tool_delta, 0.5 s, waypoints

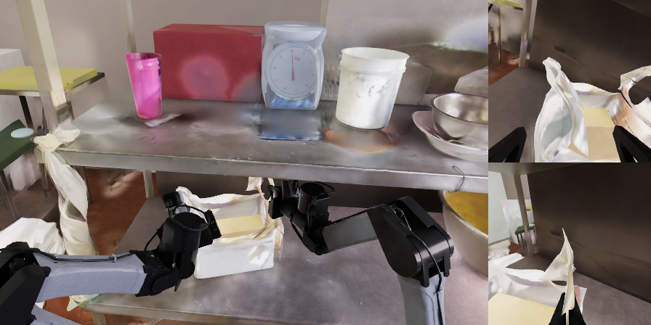R 85 533 866, -48 -2 88, 88 0 48, 2. L -121 536 721, -2 12 99, 94 -34 6, 91. Camera 767, 1 46 89, 100 -2 0

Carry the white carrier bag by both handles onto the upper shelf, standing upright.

R497502497499509500498 L492493502505498502501
